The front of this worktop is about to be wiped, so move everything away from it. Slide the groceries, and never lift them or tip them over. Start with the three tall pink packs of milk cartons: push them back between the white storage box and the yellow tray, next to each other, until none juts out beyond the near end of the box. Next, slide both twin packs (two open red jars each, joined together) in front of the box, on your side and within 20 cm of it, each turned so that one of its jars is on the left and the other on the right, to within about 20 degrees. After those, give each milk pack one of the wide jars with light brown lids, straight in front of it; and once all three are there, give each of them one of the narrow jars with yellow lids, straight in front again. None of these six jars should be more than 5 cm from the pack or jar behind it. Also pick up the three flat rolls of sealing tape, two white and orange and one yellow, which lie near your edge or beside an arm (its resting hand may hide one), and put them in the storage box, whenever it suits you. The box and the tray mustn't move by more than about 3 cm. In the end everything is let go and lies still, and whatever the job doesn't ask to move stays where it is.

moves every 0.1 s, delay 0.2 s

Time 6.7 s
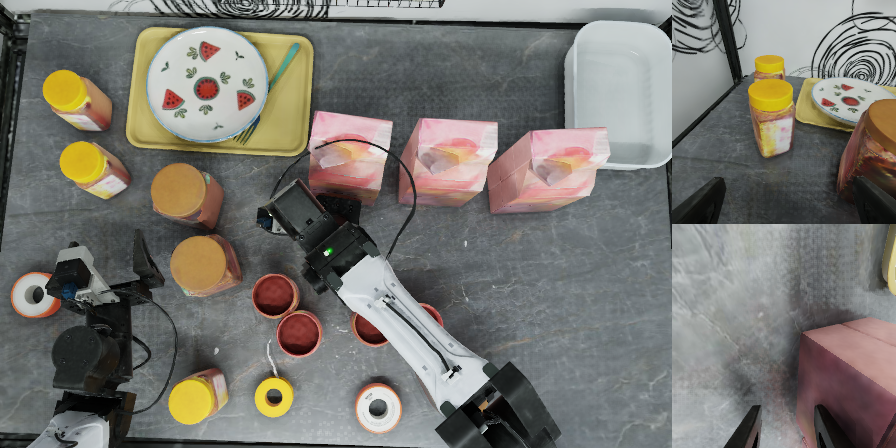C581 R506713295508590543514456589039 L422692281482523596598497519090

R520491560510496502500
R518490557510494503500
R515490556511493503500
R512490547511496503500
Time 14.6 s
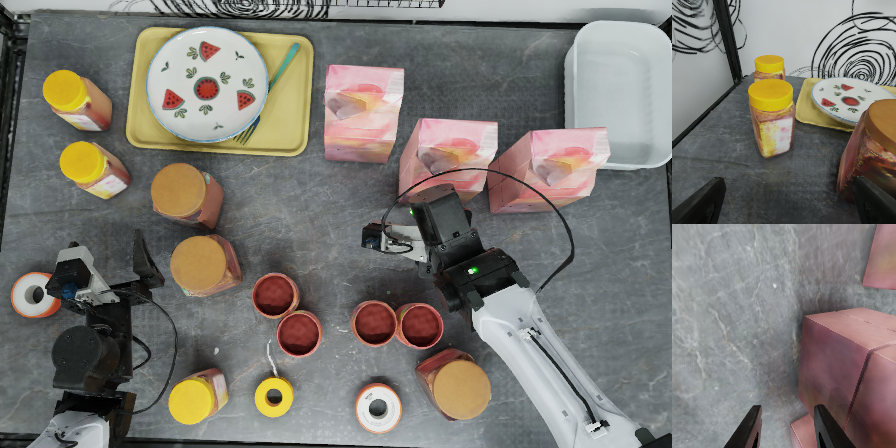C581 R543708288504591541504459591039 L422692281482523596598497519090

R497491533513502504500
R498485537514502503500
R498483540514502503500
R498483549513501503500
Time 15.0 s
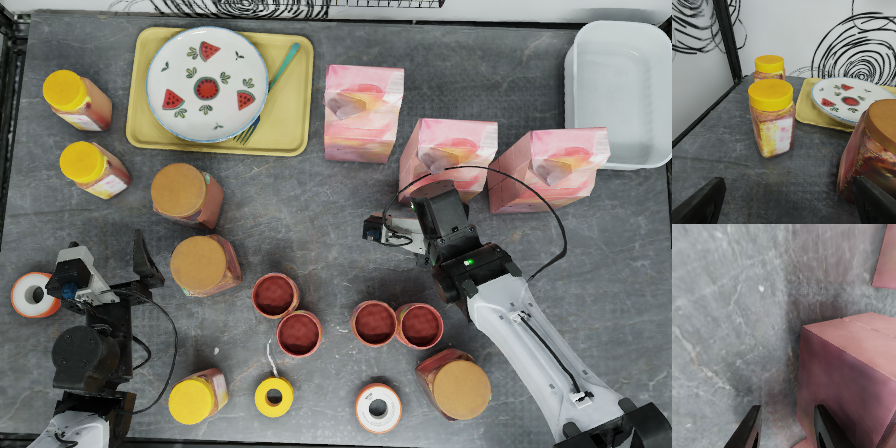C581 R543713292503590544506456589039 L422692281482523596598497519090

R498482559513501503500
R499480568515501503500
R500477571516501503500
R501475567516500503500
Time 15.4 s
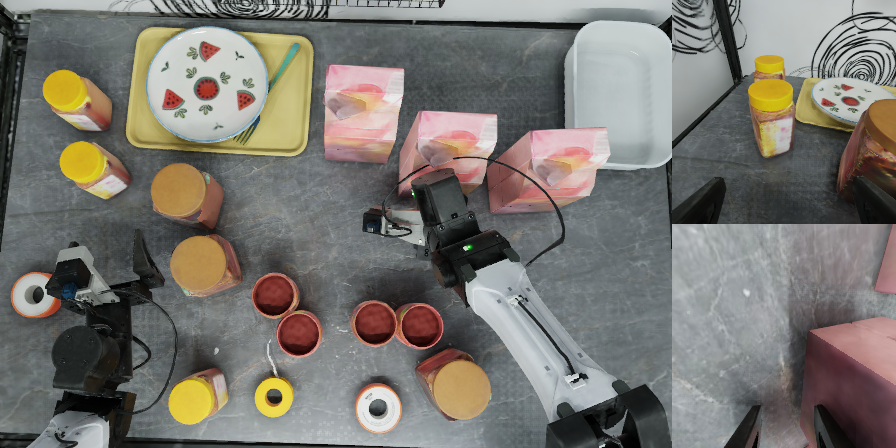C581 R543715296503591541505458591039 L422692281482523596598497519090

R501474564516500502500
R500474553516500502500
R500475542515501502500
R499477522512501501500
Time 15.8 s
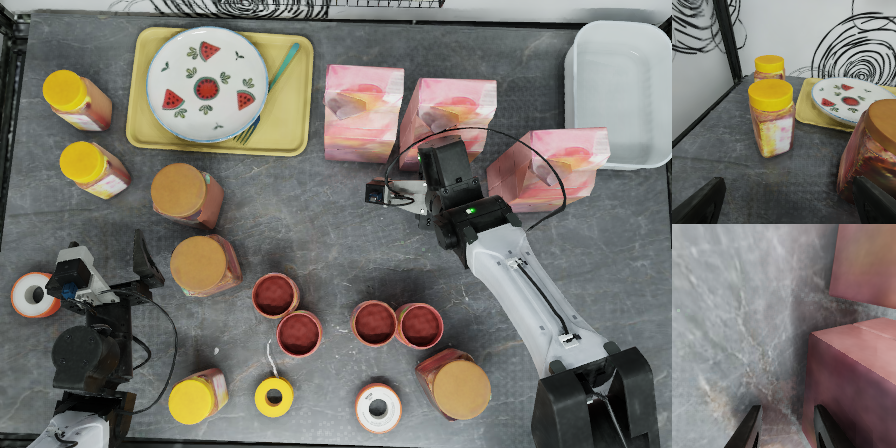C581 R544715307501591542503458590038 L422692281482523596598497519090

R498478507508501501500
R498472495505500500500
R498467486503500500500
R498464480500499499500
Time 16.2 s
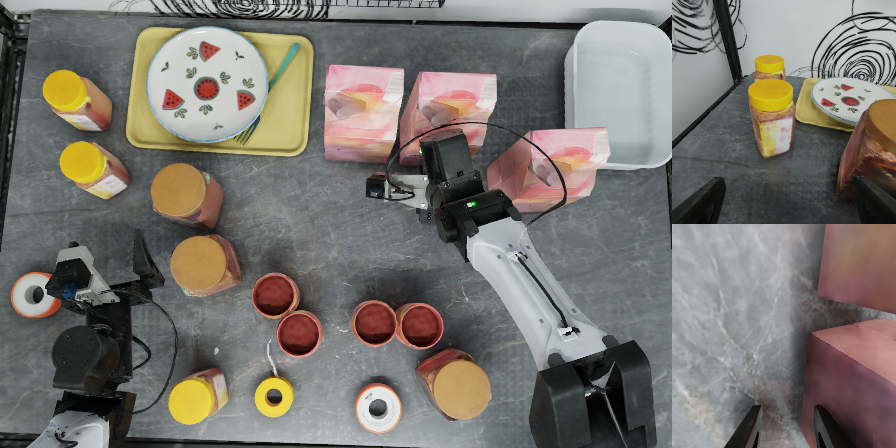C581 R544715309501590543503457590038 L422692281482523596598497519090

R499452482
R498445483
R498454488
R498463495
